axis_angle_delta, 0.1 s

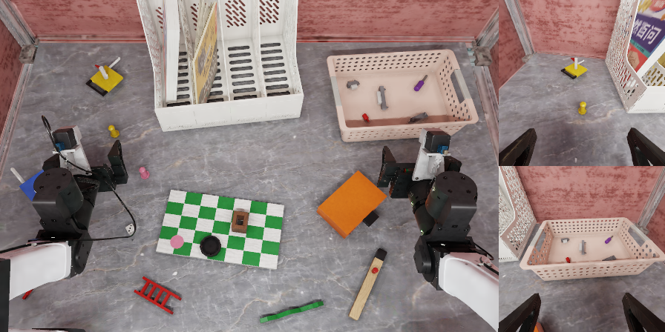R 379 -306 121, 94 1 -33, 1 -100 0, 87. L 388 316 106, 95 7 -32, 9 -99 5, 94. Camera 12 -6 847, 42 1 -91, 2 -100 -1

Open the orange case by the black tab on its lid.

right position: -6.5 1.6 -2.3; rotation: -0.19 0.44 0.88 20.0; gripper: 5.6
